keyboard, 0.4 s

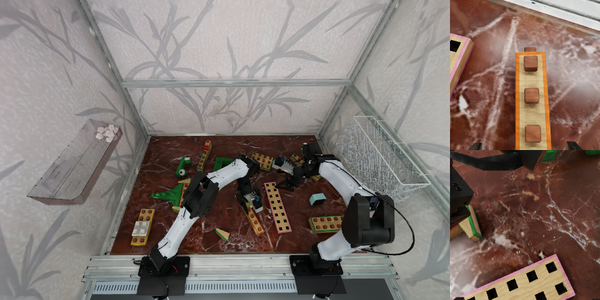R 242 737 441, -64 75 17, 29 3 96, 84. L 120 812 324, 30 74 -60, -91 4 -40, 54. Camera 886, -1 77 64, 100 1 0

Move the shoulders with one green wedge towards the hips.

R> x1 L> a1 s1 x1
